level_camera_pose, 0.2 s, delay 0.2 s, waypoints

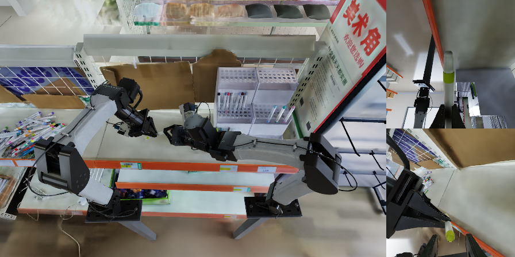R -92 661 419, -74 42 52, 65 66 38, 33. L -155 694 427, 53 85 -6, 10 1 100, 9. Camera 888, -1 84 54, 100 1 0
R477665355426542552565566538033 L461674357553585494510501600009

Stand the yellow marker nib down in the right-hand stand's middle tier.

R474665356426542553564567537034 L464670357557582496511498599000
